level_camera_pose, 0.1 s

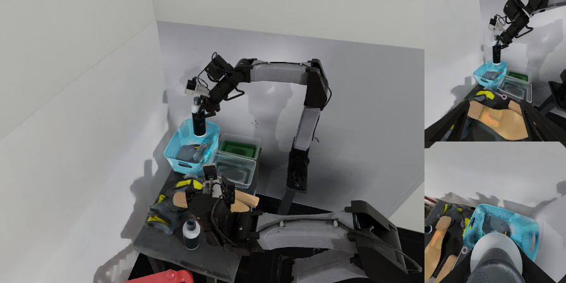R -53 591 781, -67 74 -9, -5 8 100, 47. L -11 586 448, -14 18 97, 99 -2 14, 85. Camera 821, 0 69 73, 100 0 0
R487648445433574491495508600047 L497646362486518597599498514085

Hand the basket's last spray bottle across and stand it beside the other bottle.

R490642431434570473468506594004 L496647363484518597599498516086
